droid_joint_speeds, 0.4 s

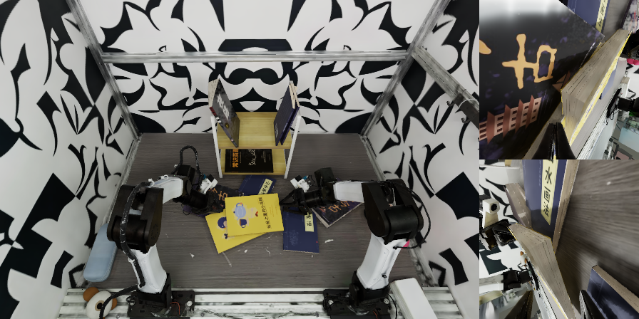R joints 8 110 54 -18 -59 20, 319 -113 45, 1 87 -49, -4 -49 -87, 45. L joints -8 105 58 -36 48 -1, 306 138 47, -2 -74 -67, -16 -66 74, 0. Camera -120 67 891, 62 -1 -78, -1 -100 0

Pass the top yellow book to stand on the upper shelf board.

[0.18, 0.05, -0.06, 0.40, 0.07, 0.33, 0.50, -0.06, 0.01, 0.00, 0.07, -0.01, -0.08, 1.00]
